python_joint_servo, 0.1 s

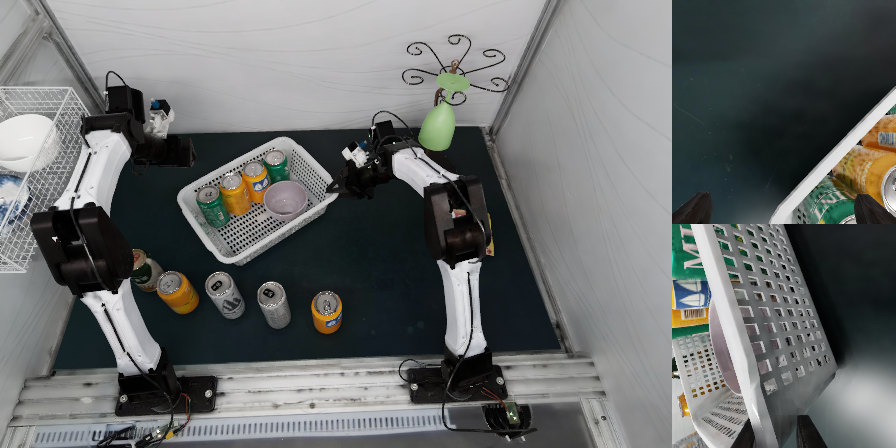R joints 13 129 102 -39 -49 24, 460 -60 95, 7 79 -61, 5 -61 -79, 19. L joints 4 117 111 -55 11 8, 506 319 182, 50 -15 -85, -13 -99 10, 82. Camera -151 -40 892, 54 -2 -84, -4 -100 0
right.servo_j([0.235, 2.246, 1.777, -0.685, -0.848, 0.423])
right.gripper.move(0.019)
left.servo_j([0.076, 2.038, 1.938, -0.956, 0.191, 0.135])
left.gripper.move(0.082)

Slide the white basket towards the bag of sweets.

right.servo_j([0.146, 2.181, 1.688, -0.756, -0.858, 0.414])
right.gripper.move(0.000)
left.servo_j([0.035, 2.026, 1.920, -0.961, 0.177, 0.148])
left.gripper.move(0.083)
